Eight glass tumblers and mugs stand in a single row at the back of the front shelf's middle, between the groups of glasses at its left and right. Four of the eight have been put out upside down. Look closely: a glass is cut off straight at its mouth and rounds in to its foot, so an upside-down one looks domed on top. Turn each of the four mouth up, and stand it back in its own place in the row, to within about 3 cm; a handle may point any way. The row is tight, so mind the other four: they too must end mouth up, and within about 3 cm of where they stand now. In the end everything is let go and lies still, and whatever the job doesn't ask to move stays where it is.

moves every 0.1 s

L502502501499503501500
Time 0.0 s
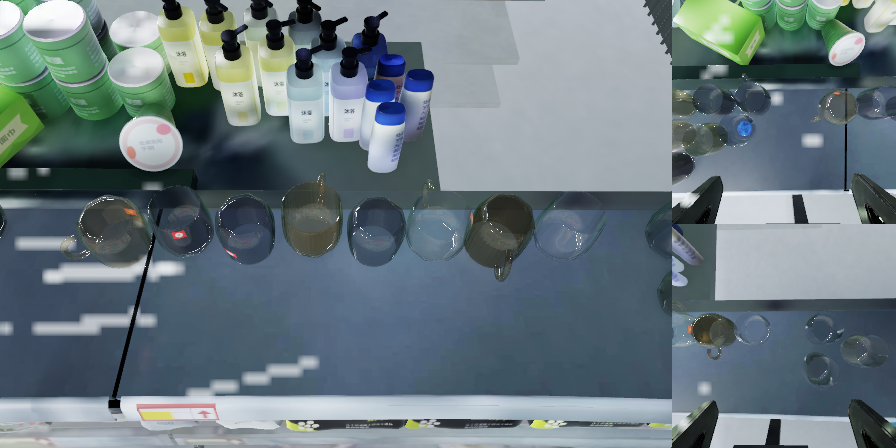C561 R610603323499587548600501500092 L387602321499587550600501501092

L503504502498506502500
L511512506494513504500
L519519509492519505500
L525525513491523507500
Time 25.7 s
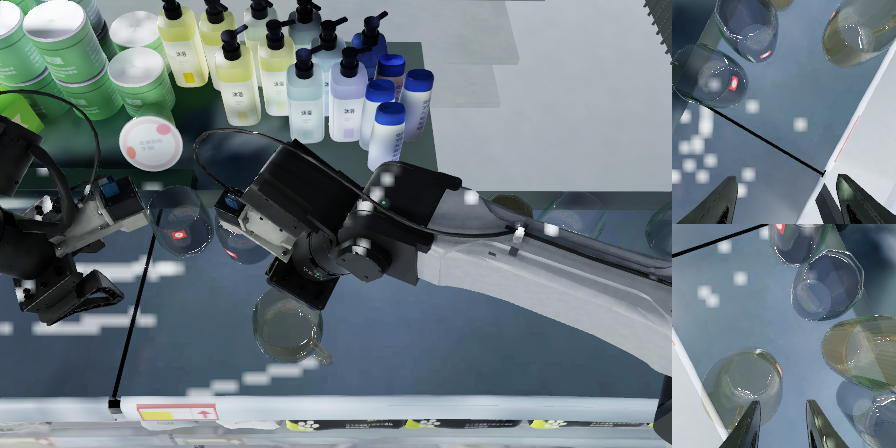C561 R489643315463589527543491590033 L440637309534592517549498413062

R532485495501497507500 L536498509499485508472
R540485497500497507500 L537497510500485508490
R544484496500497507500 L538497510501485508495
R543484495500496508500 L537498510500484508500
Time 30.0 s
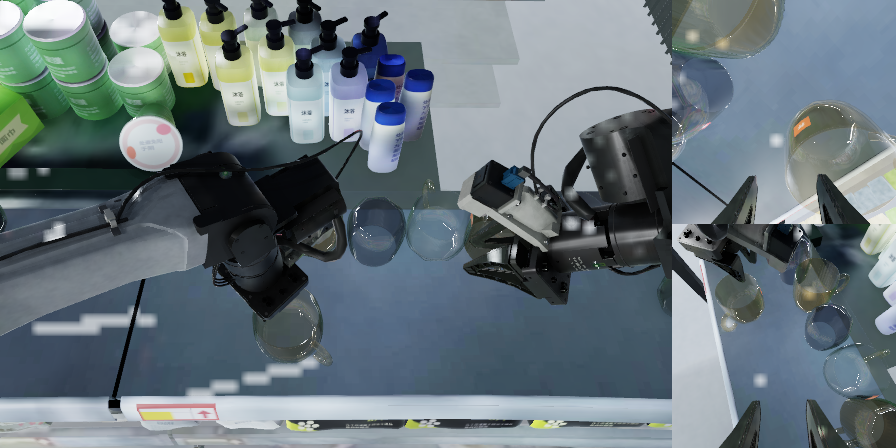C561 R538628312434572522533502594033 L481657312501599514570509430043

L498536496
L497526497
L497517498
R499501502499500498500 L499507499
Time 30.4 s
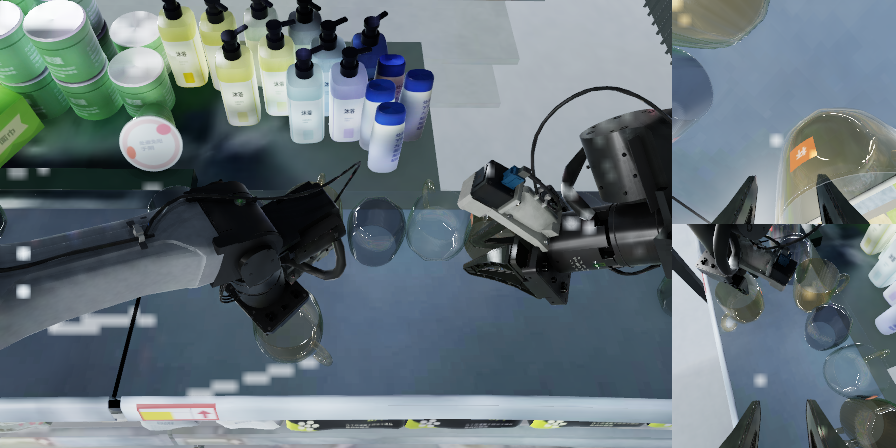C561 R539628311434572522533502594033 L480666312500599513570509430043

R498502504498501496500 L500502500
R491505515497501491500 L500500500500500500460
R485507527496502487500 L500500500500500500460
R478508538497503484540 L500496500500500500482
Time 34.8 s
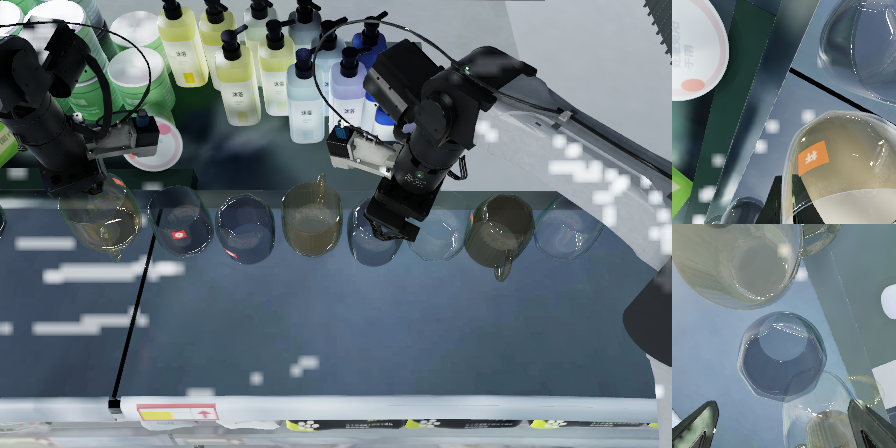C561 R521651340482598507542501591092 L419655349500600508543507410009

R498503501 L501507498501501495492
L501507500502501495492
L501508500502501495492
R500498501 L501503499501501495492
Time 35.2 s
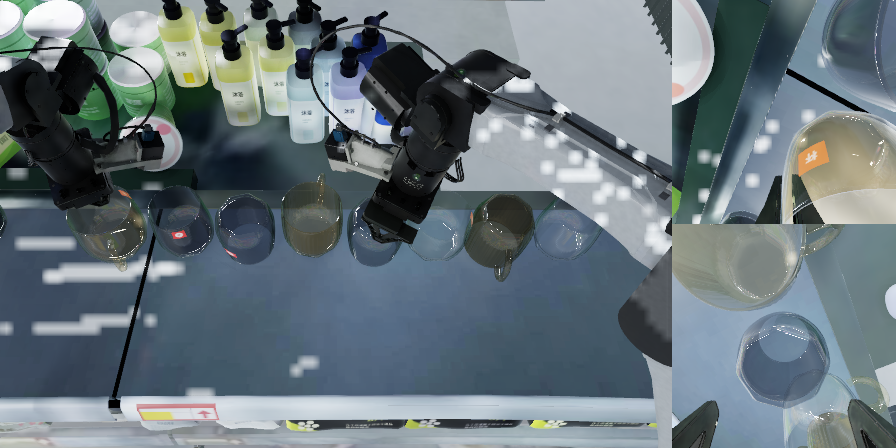C561 R521652340483598506542502591092 L419661348501600509543507410009

R500498501 L501500500501501495492
R499498501 L501500502502501495492
R500498501 L501501501502501496492
R500498501 L501501500501501496492
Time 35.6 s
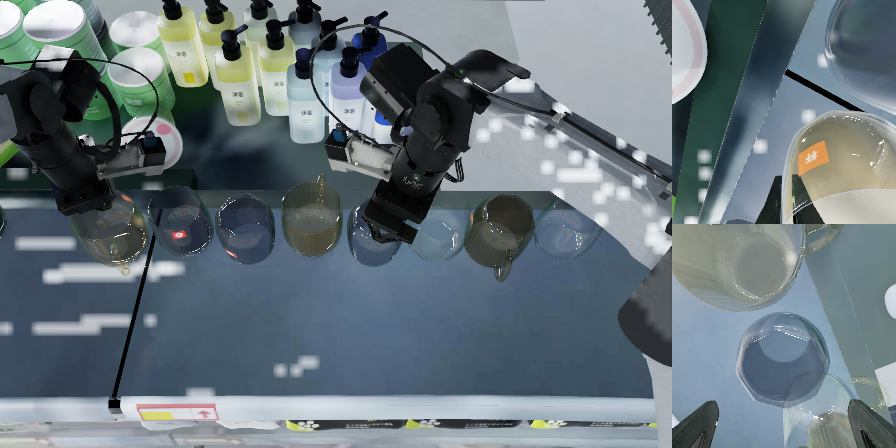C561 R521652340483598506542501591092 L419664348501600509543508410009

R500498501 L501501501501501496492
R500498501 L501500502501501496492
R500498501 L501499501501501496492
R500498501 L501499501500501496492
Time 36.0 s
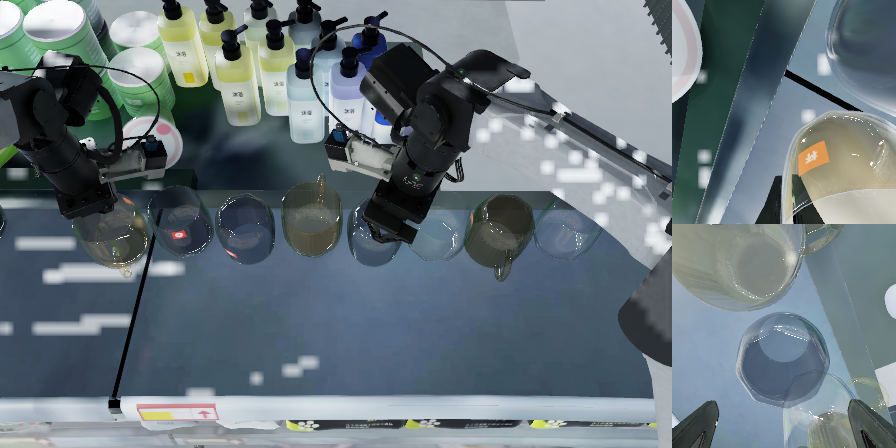C561 R521652340483598506542501591092 L419665348501600510543508410009

R500498501 L501498501500501496492
R500498501 L501496501501501496492
R499498501 L501495502501501496492
R500498501 L501495501501501496492
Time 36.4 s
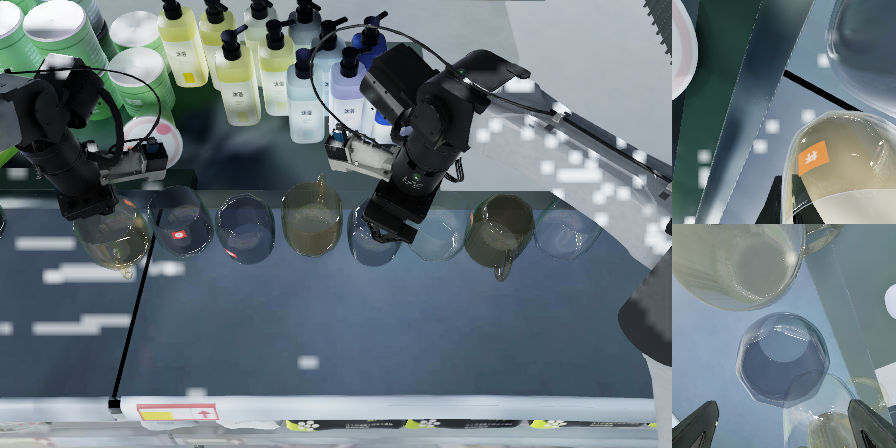C561 R521652340483598506542501591092 L419666348501600509543508410009

R499498500 L501494502501501496492
R499498501 L501494501501501496492
R500498501 L501494502501501496492
R500498501 L501494501501501496492
R500498500 L501494501501501496492
R500498501 L501494501501501496492
R500498500 L501494501501501496492
R500498500 L501494501501501496492
R500498500 L502494501501501496492
R500498500 L502494501501501497492
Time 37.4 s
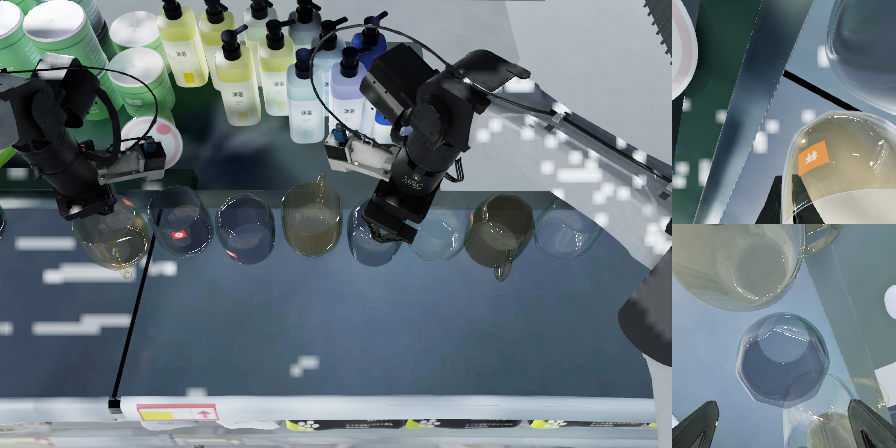C561 R521652340483598506542501591092 L418666348503600509543507410009

R500498500 L502494501
L501494501
R500498500 L501494502
R500498500 L501494502
R500498500 L501494502
L501494502
L501494502
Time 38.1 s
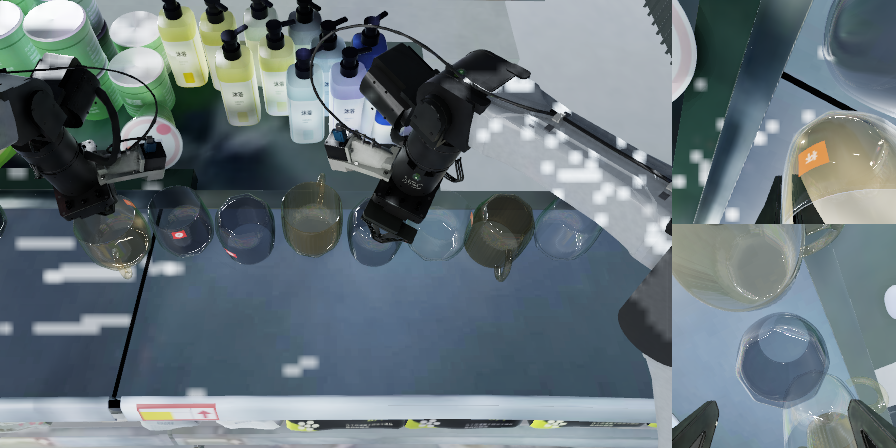C561 R521652340483598506542501591092 L419666348504600509542506410009

L501494502
L500495502
L500495502
L500495502
L501495502
L501495502
R498501501 L501495502
R497504502 L501495502
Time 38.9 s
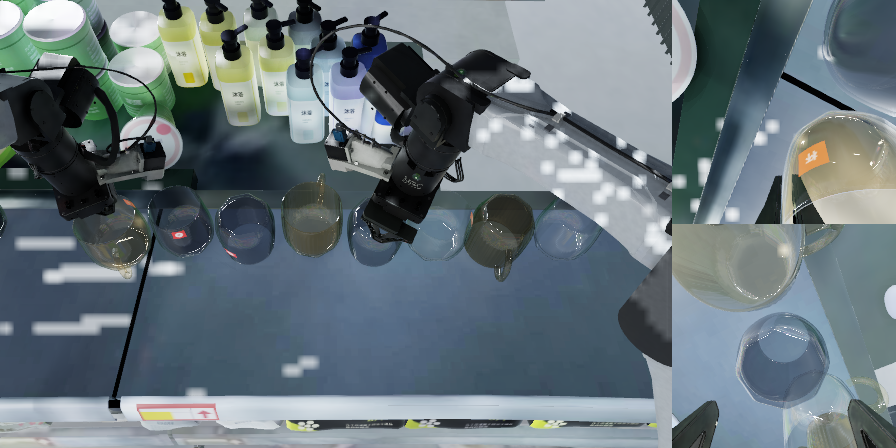C561 R521652340483598507542501591092 L419666348504600509542506410009

R494513503 L501495502
R492521502 L500495502
R494525499 L500495502
R498531495496500497500 L501495502
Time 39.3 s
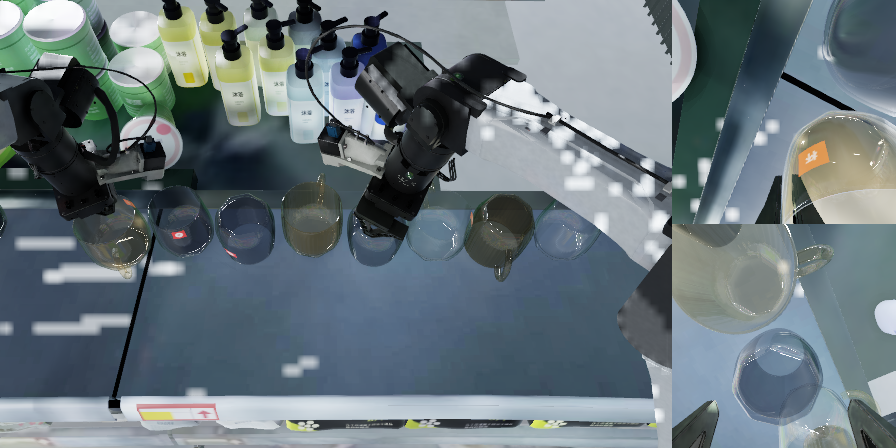C561 R518653342479597511542499591092 L419666348504600509542506410009

R500533496495500496500 L501495502
R502534495495500496500 L500495502
R501532495495500496500 L500495502
R502530494495500496500 L501495502
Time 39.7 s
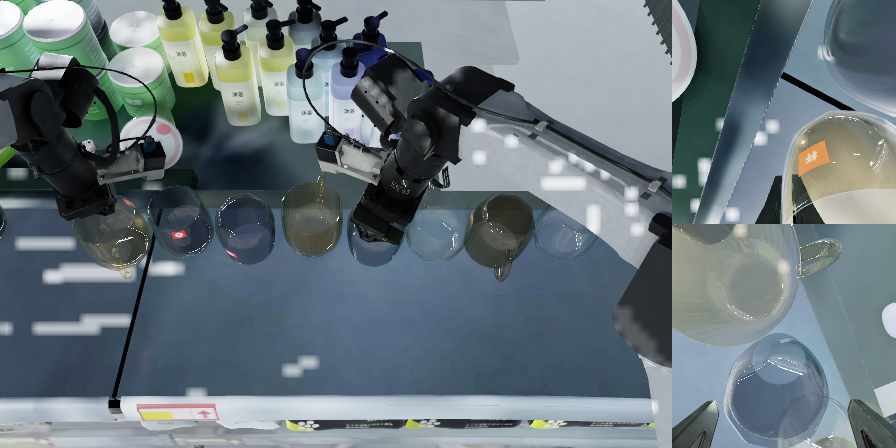C561 R517657343479597511542499591092 L419666348504600509542506410009

R502527495495500496500 L500495502
R502528494495500496500 L500495502
R501528495495500496500 L501495502
R502527494495500496500 L501495502
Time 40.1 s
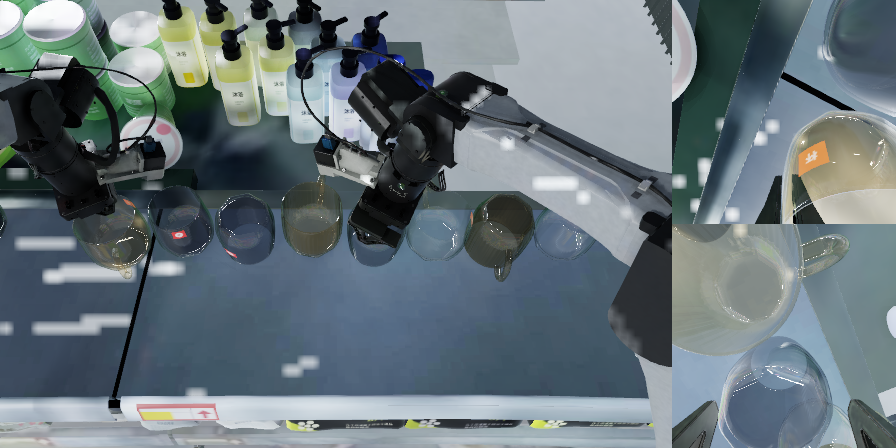C561 R517659343480597510542499591092 L419666348504600509542506410009

R502524494496500496500 L501495502
R503521494496500497500 L501495502
R503520494496500497500 L501495502
R503519494496500497500 L500495502
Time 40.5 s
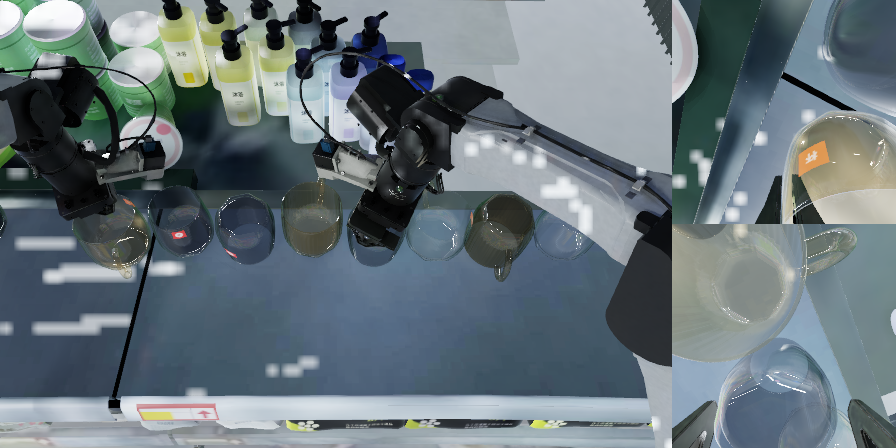C561 R517661343480597510542499591092 L419666348504600509542506410009

R503518494496500497500 L500496502
R503518494496500497500 L500497501
R503518494496500497500 L500498501
R503518494496500497500 L500498501
R504518494496500497500
R503518494496500497500
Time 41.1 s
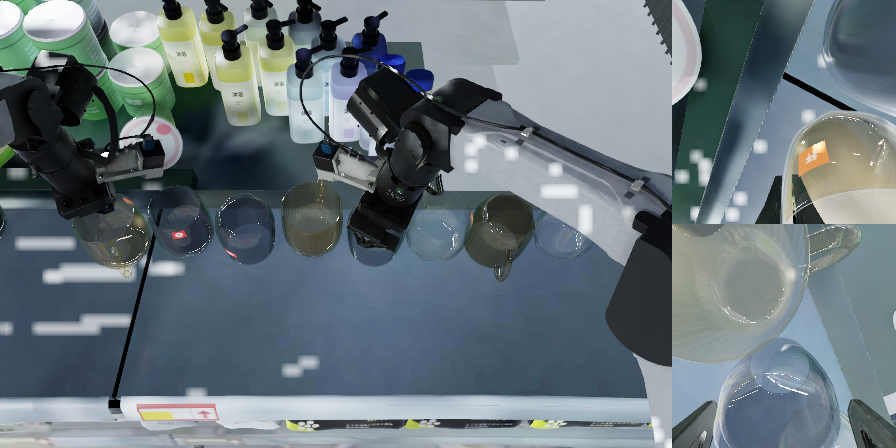C561 R517661342480598510542499591092 L419665348504599510542507410009

R503515495496500497500
R502514496497500497500
R502513496497500497500
R502513496497500497500
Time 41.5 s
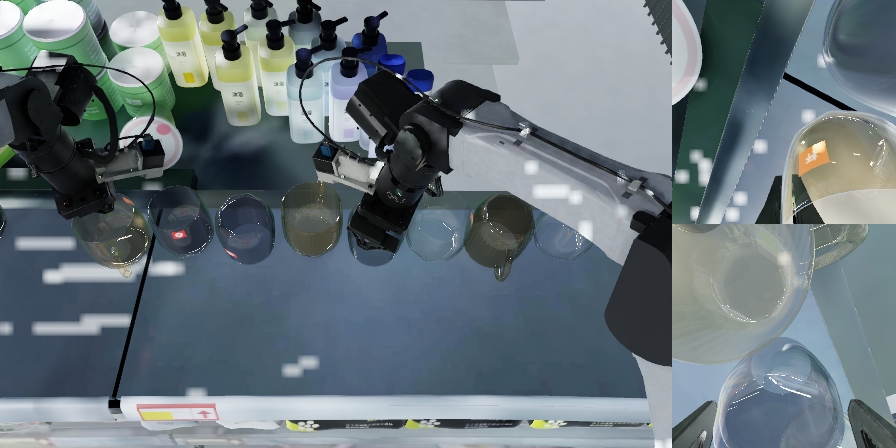C561 R517662342480598510541499591092 L419665348504599510542507410009

R502513496497500498500
R502512497497500498500
R502512496497500498500
R502512496497500498500
R502512496497500498500
R502512496497500498500
R502512497497500498500
R502512497497500498500
R502509497497500498500
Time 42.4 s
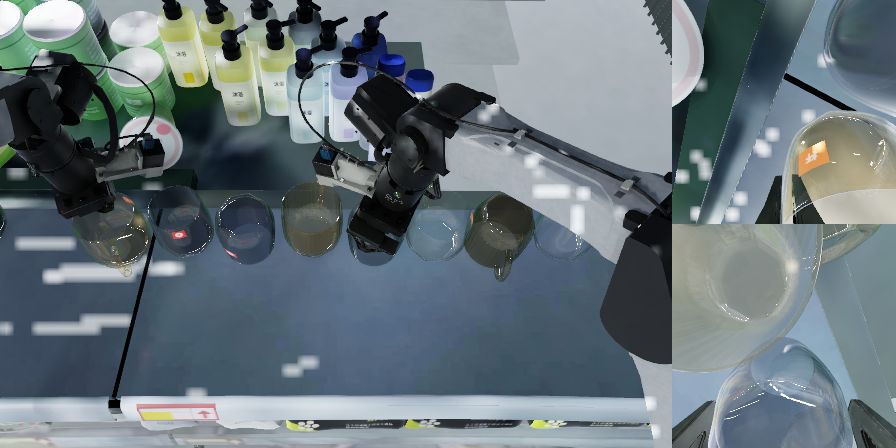C561 R517664342482598508541500591092 L419665348505599510542507410009

R502505497
R502503498
R502503498
R502503498
R501503498499500499477 L500503500
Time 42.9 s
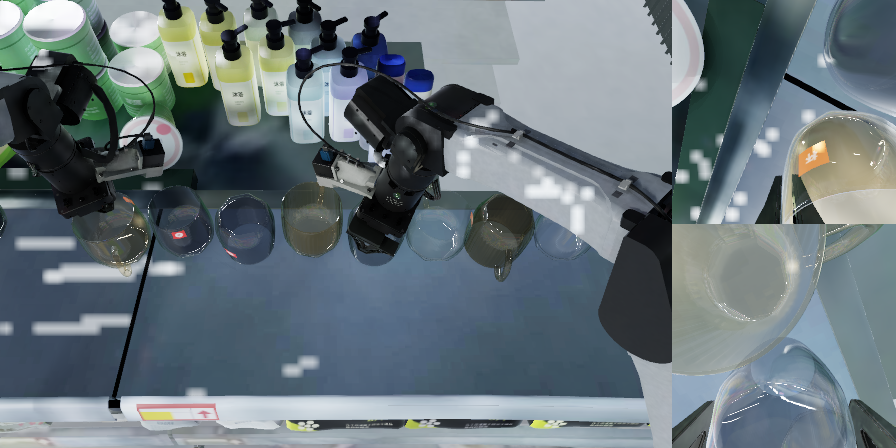C561 R517664342482598508541500591089 L419665348505599510542507410009

R502503498499500499477 L500505500
R502499498499500500484 L500507500
R502495498500500500484 L500509500
R502480498502500502484 L500509499499500500526
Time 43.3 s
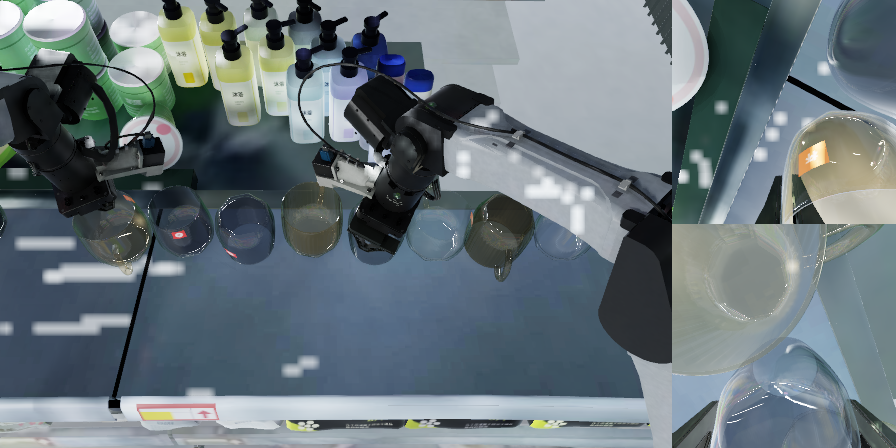C561 R517664342482598508541500591086 L419665349505599511542508410012

R501465498504500503490 L500510497499500500526
R501460499505500504490 L499510496498500500518
R499445501508500506490 L498507496499500501500
R496431505511500509490 L498505495
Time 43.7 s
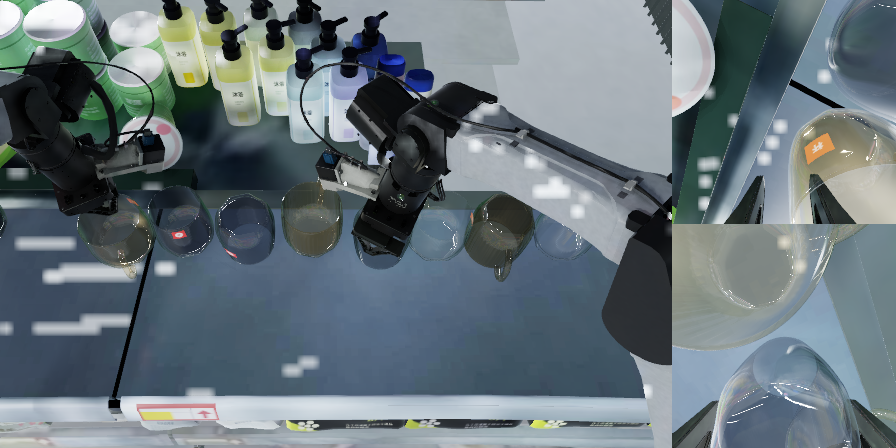C561 R519662339484599505542502591086 L419664350506599513542509410033

R494424506513500510490 L498504495499500501500
R492425503514500511490 L498492495503500500500
R493433496512500510490 L498479495507500499500
R495445493510500509490 L497479494507500499500
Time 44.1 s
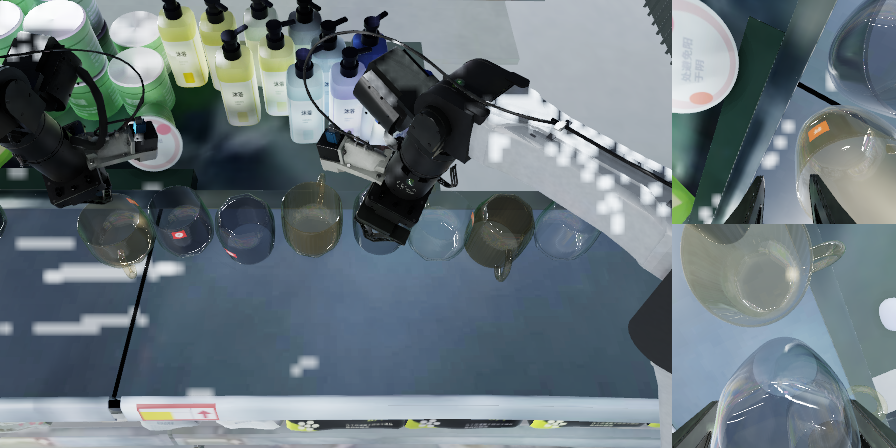C561 R518650339479597512541498591086 L420655351508597522543517411033

R496456485508500507490 L497480493506500500500
R499465478506501506490 L497485491505500500500
R499471475505501504490 L496488492504500500500
R499470469504501508490 L497489492503500499500
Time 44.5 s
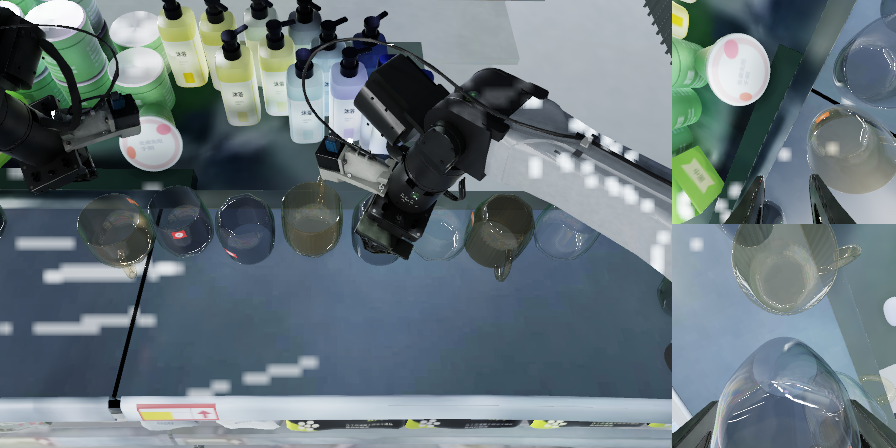C561 R517647332477596513541497591086 L420642351510593535543527414033

R499467465504502511490 L498493493502500499500
R501459463503503518490 L505499490497499492500
R498452464501504525490 L511502486494500486500
R499449471499504529490 L521500482491500480510
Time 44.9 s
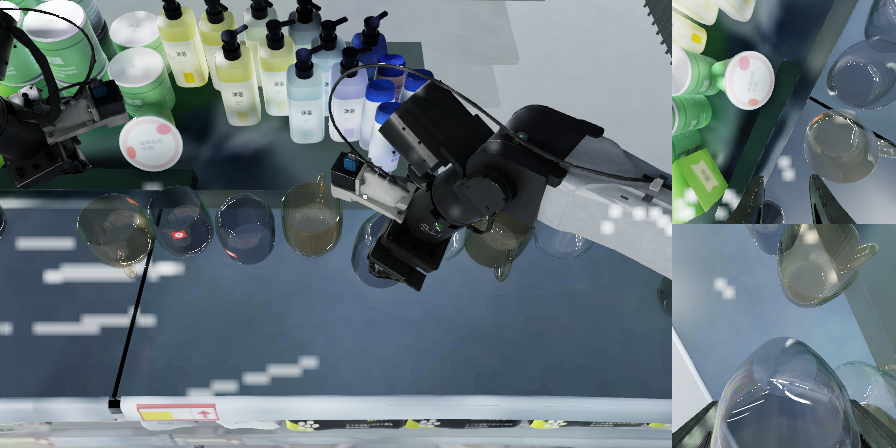C561 R518641321464592516544502590086 L421635349519591538545526414036

R499449477497503531490 L529496478490499476510
R499451482496503531490 L535493476489499473505
R501451486495503531490 L536490475489498472500
R502451486495502531490 L537492474487499472500
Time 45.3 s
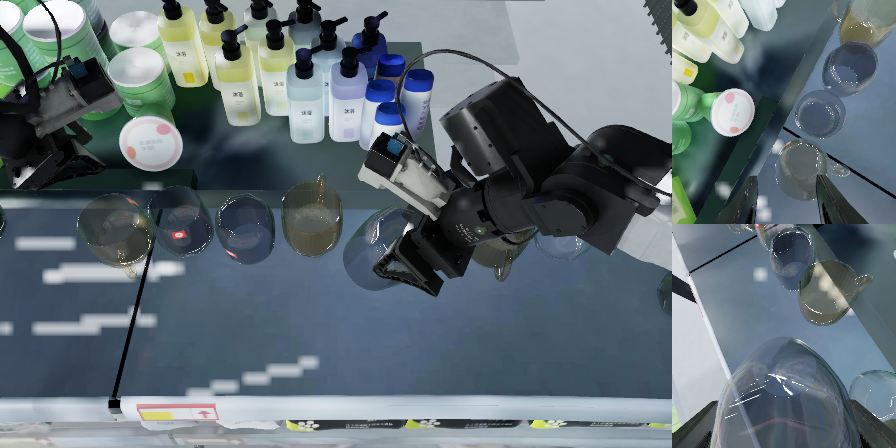C561 R518631317441579515546517587086 L431626344542583536549512414043

R501449485495501532490 L537495472485499472500
R501448484495501532490 L538498472484500472500
R502448483495500532490 L538498473484500472500
R503448482495500532490 L539496472484500472500
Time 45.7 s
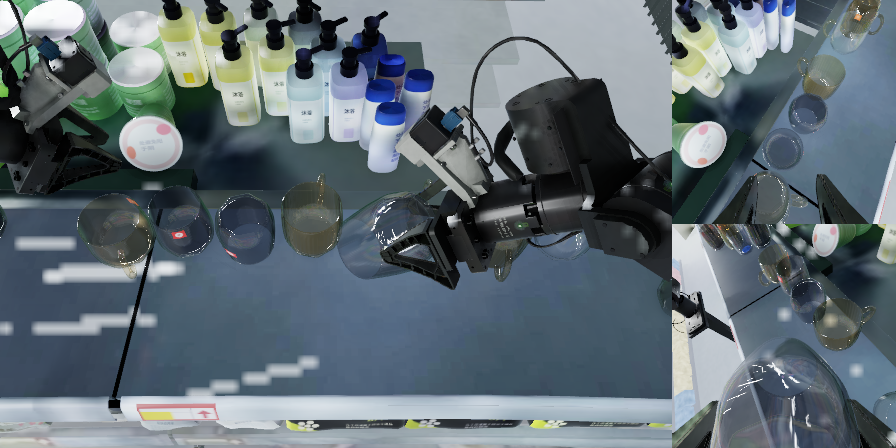C561 R518621316421559516542533585086 L440618338564569534550495414043

R504449481494500531490 L540496470483501472500
R504450480494500531490 L540496470482501472500
R505451480493499530490 L539498470480501473500
R507453481492499529490 L537499470478502474500
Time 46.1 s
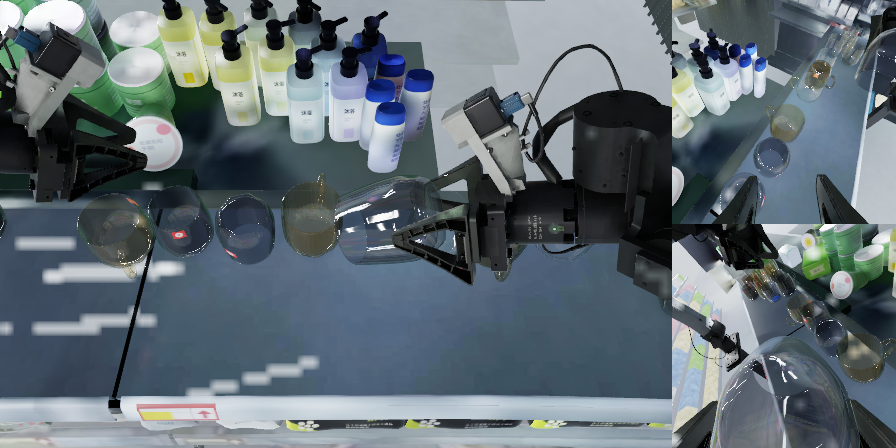C561 R518611314408536517533546583086 L451609333581549533546483413043

R508454481492499529490 L536501470477502474500
R509457482492500528490 L535502471476502475500
R509460483491500527490 L534505470474502476500
R509466486490500526490 L533507473472502477500
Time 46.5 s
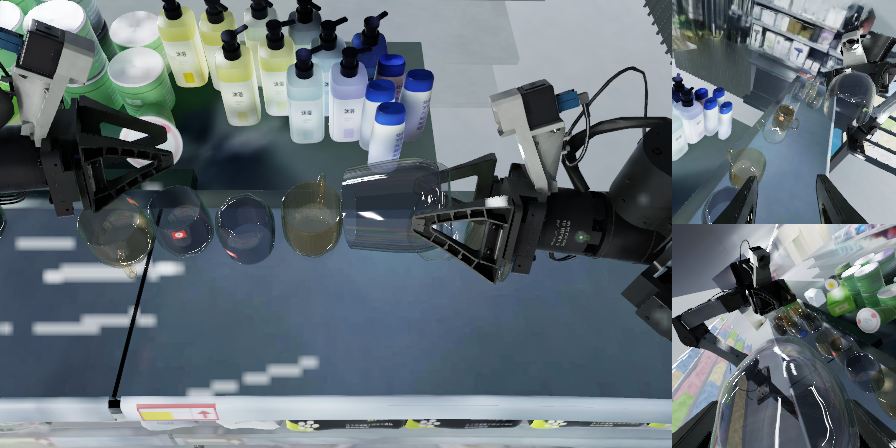C561 R519599311402506518518556581086 L462598325594521528534470411043

R509472489490500526490 L532509476471502478500
R508480492490501522490 L532511479470501479500
R506485495490501518490 L532513483470500480500
R504489499492502511490 L532512488471499480500
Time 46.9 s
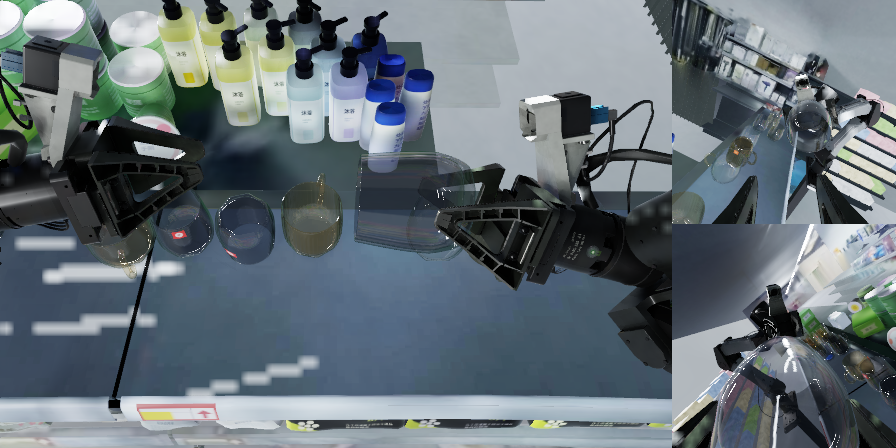C561 R520593308403482517502565576086 L474588313598491518512455411043

R503492502494502506490 L532511493472498480500
R503492502498502504490 L533514497472497481500
R503490501501502503490 L534518502472497483500
R503490500502502503490 L525525509475495490500
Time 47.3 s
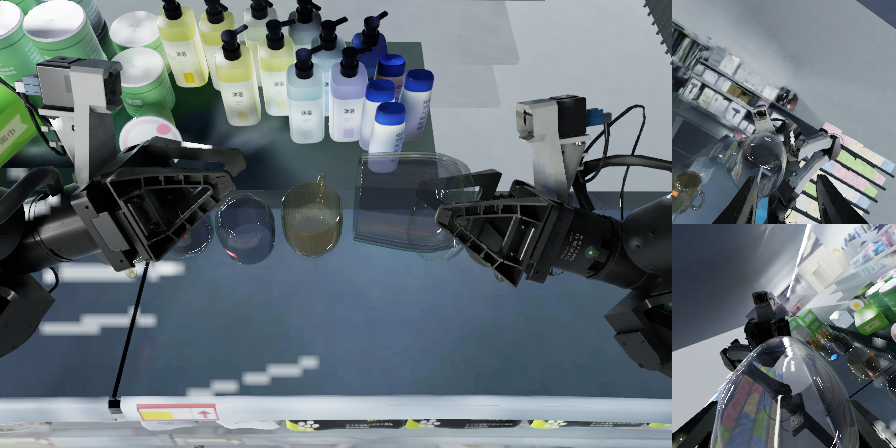C561 R520594308404481519501569573086 L484579306593467515494446416043

R503490500502502502490 L524526512478495492500
R503490500502502502490 L524525510481495492500
R503490500502502502490 L526525508483496492500
R503490500502502503490 L523527510484496495500
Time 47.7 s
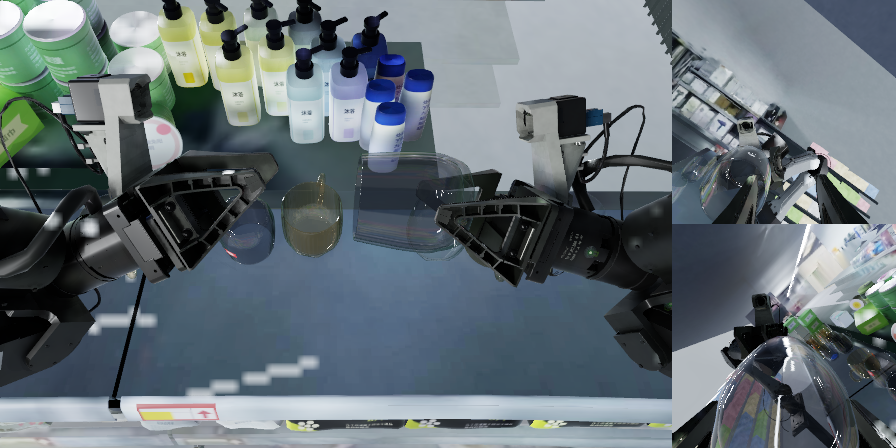C561 R520594308404481519501569572086 L489578304588456519486440421043

R503489500502502503490 L520526511486496497500
R503490500502502502490 L519525511488496498500
R503490500503502502490 L519523510490497498500
R503489500503502502490 L518521509491497498500
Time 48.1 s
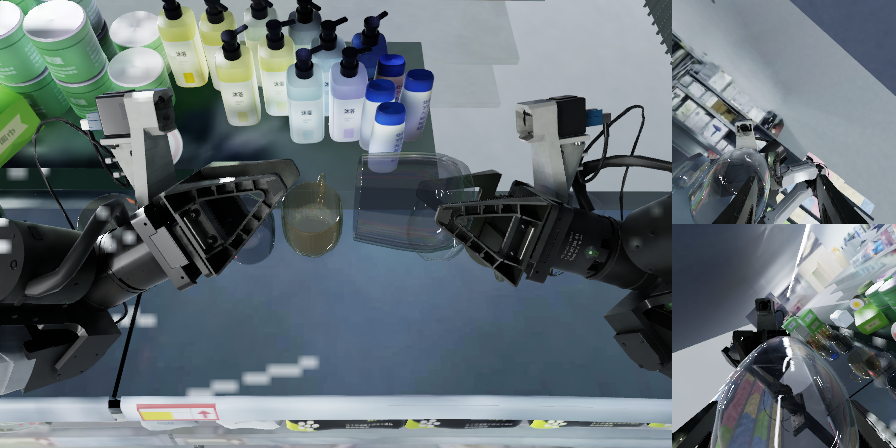C561 R520594308404481519501569572086 L493579304585452522484437424043

R503489500503502502490 L518519508491497498500
R503489500503502502490 L516517508492498499500
R503489500503502502490 L515518509493498500500
R503489500503502502490 L515519508493498501500
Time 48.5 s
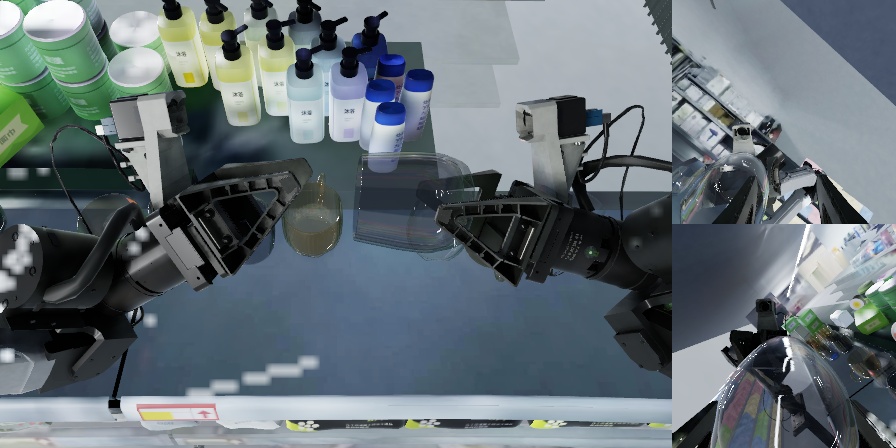C561 R520594308404481519501569572086 L495579304583449523482437425043

R503489500503502502490 L514520507494498502500
R503489500503502502490 L512520507494498502500
R503489500503502502490 L511520508494498502500
R503490499503502502490 L511520507494499502500
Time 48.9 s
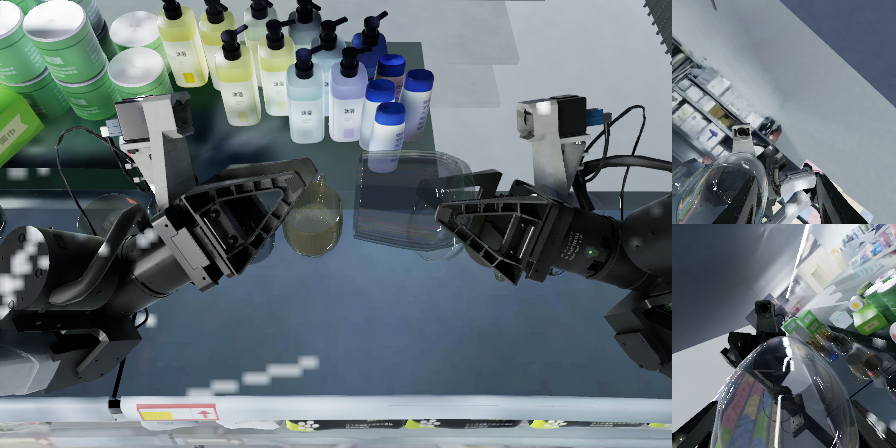C561 R520594308404481520501569572086 L496579304583449524482436425043

R502490499503501502490 L511520507494499503500
R502491498503501502490 L511520507494499503500
R501492498 L510520506495499503500
R501492498 L510520506495499503500
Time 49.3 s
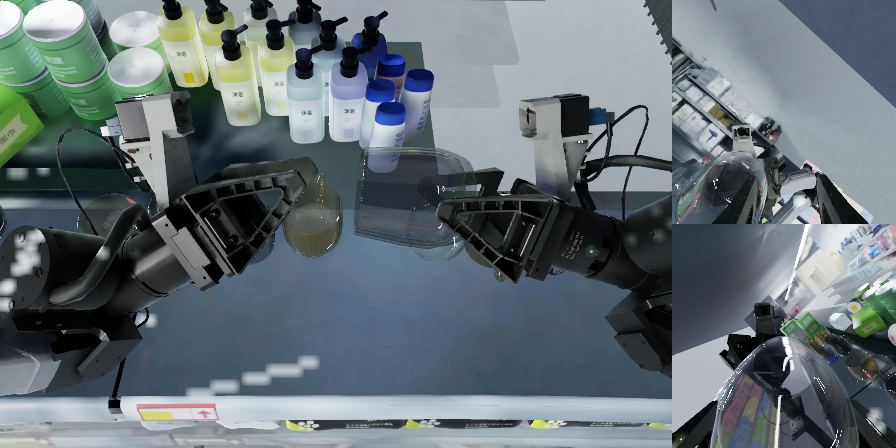C561 R521594309404481521502569572086 L496578304582449524482436425043

R501492497 L510520506494499503500
R501492497503499501490 L510520506494499503500
R501492497503499501490 L510520506494499503500
R501492496503499501490 L510520506494499503500
R501492496503499501490 L510520506494499503500
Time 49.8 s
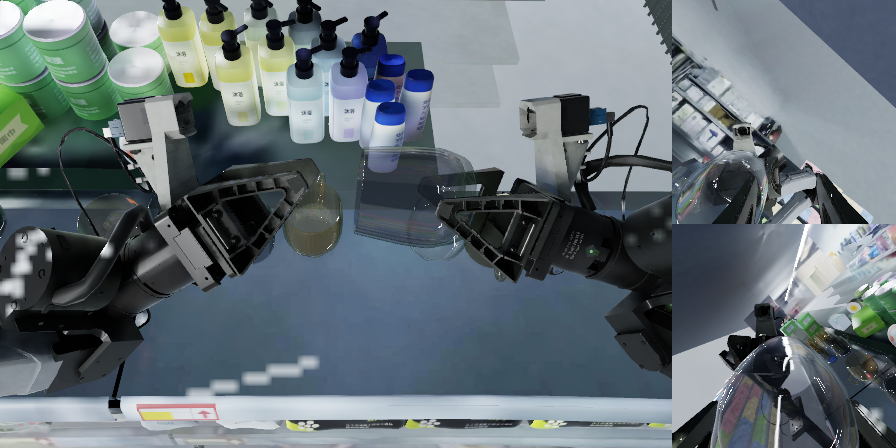C561 R521593309404481521502569572086 L497579305583449525483435426043

R501492496503499501490 L509519506495499503500
R501492496503499501490 L506514505497499502500
R501492496503499501490 L503509503
R501492497 L501506501
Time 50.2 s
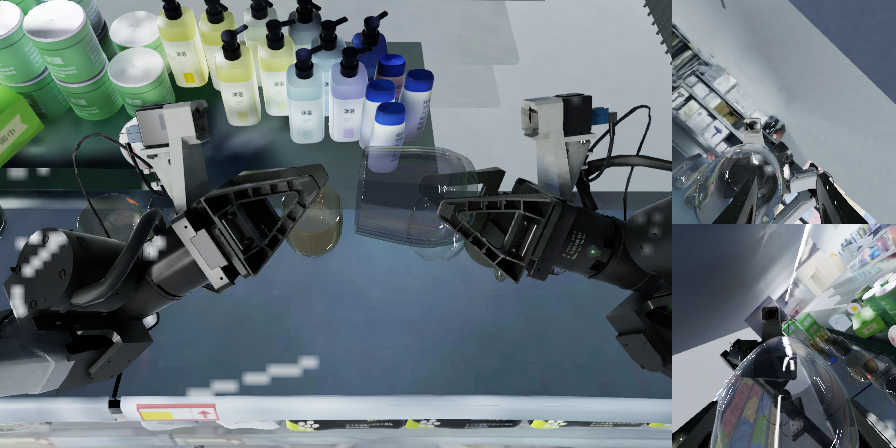C561 R521593309404480521502569572086 L498582306583452527485433427043

R500494497 L501505500
R500495498 L501505500
R500495499 L501505500
R500495499 L501505500
R500495499 L501505500
R500495499 L501505500
R500495499 L501505500
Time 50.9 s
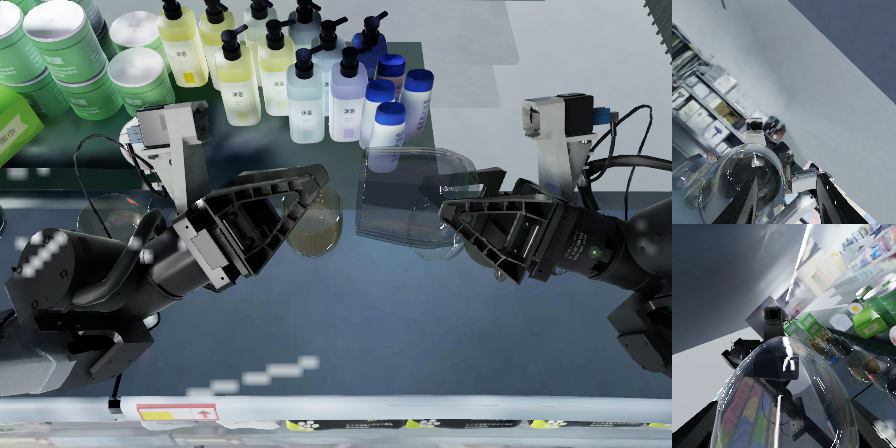C561 R521593308404480520501569573086 L498582306583451527485433428043

R500495499 L501504500
R500495499 L500504500
R500495500 L500503500
R500496500 L500503500
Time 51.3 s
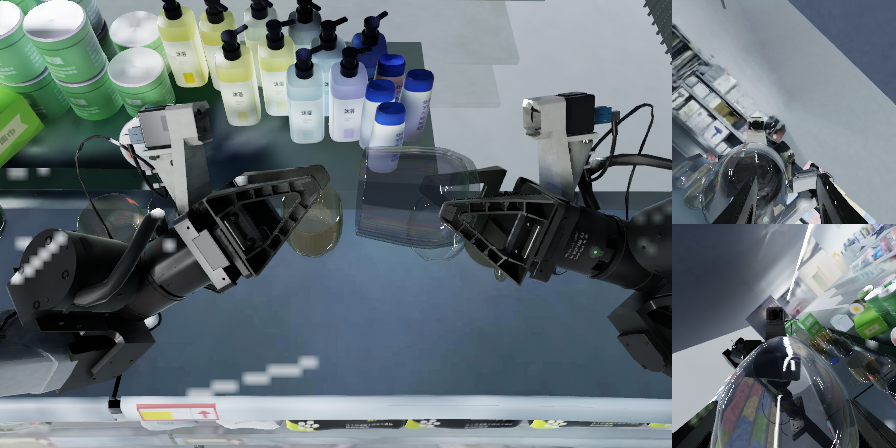C561 R521592308404480520501568573086 L499583306583451527484433428043

R500497500 L500503500
L500503500
L500503500
L503503499
L507502497499500500500
L517502495498499499500
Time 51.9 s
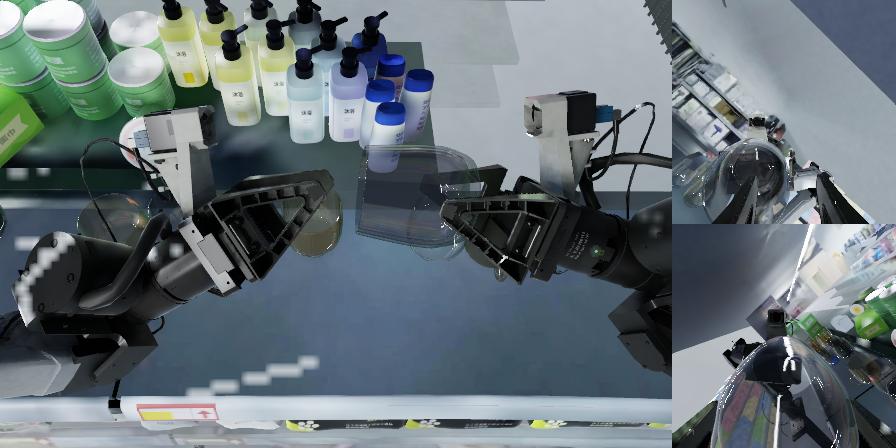C561 R521592308404479520501568574086 L500584305584452527484432429043

L525499495
L530495497500498498500
L530490500502497497500
L522491502503496498500
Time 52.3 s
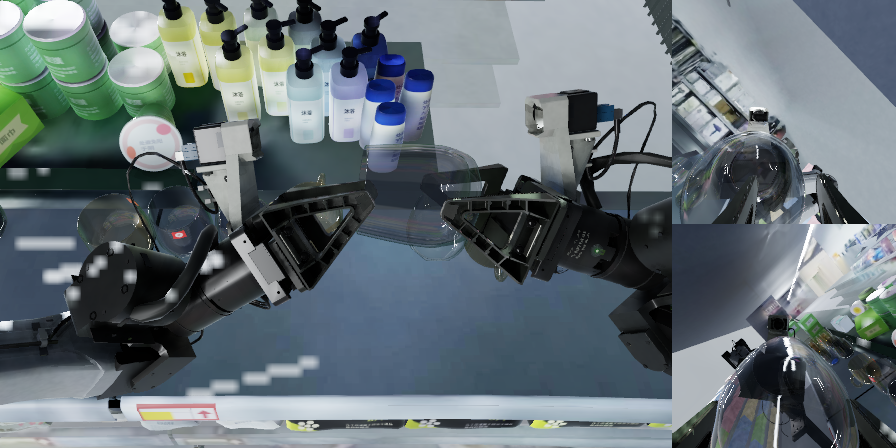C561 R521591308404479520501568574086 L509585305582452530485430430043

L518494499503498499500
L514498494
L512500492502503502500
L511501491502504502460
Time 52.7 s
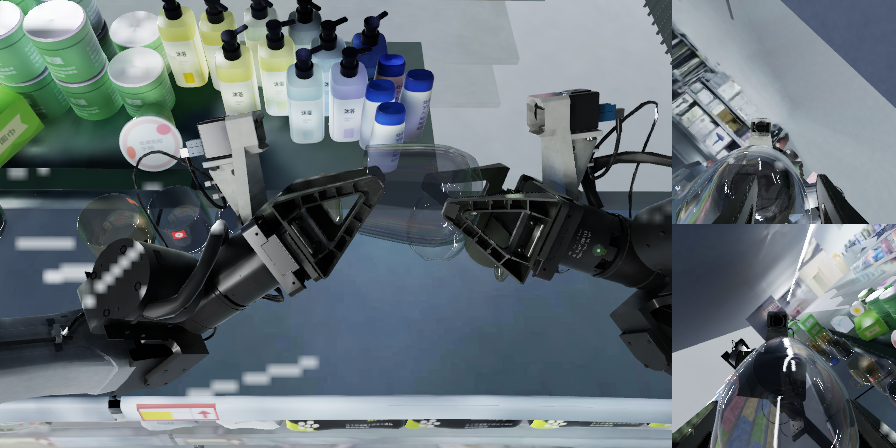C561 R521591308404479520501567574086 L510583307580450533486431429043

L511501490502504502460
L510501491502504502482
R498501498 L510503493501504503488
R498501498 L510503493501504503488
R498501498 L510503493501504503488
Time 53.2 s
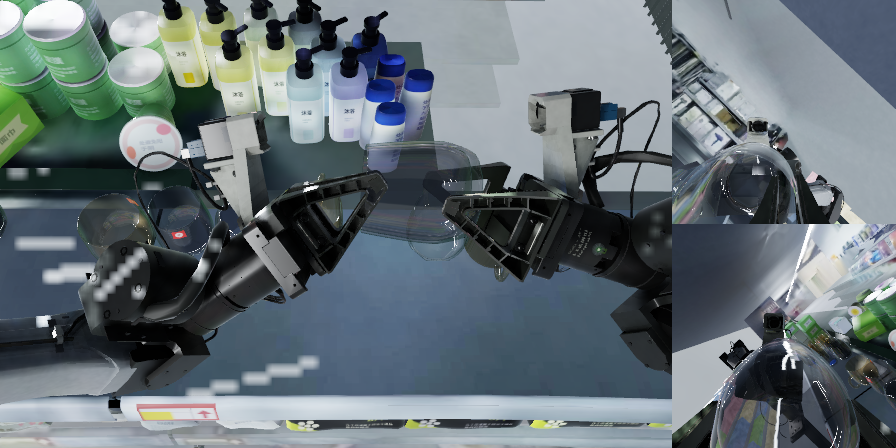C561 R521591309404479521502567574085 L510583306580449533486431429013

R498501498499499501514 L510503492501504503490
R498501498499499501508 L510503493501504503490
R498501498499499501507 L510503492501504503490
R497505498498498499500 L504496496502502500490
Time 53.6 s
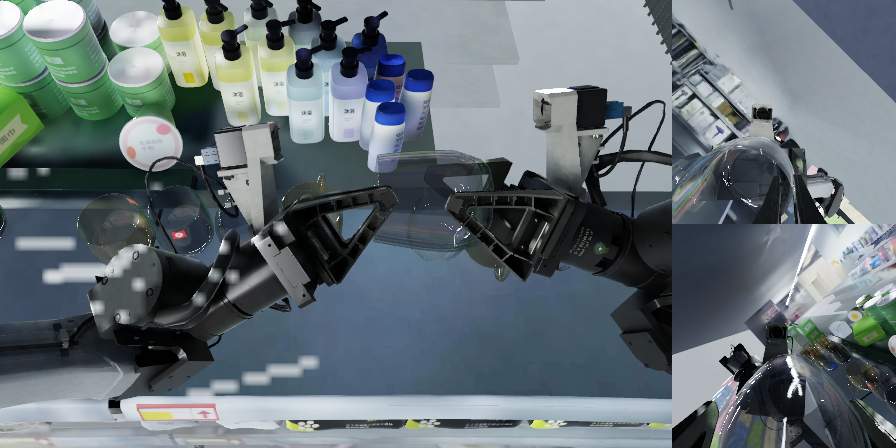C561 R522590309405478522502566575092 L513585305582452531486430430010

R497506497498498499500 L502494499502501499491
R497506497498498499500 L502494499502501499491
R501506497498497499500 L500494499
R505506496498497499500 L498494499
R519507495498498499500 L492493500
R531508494498497499500 L486493501
R539512493497498498500 L485495502502500501491
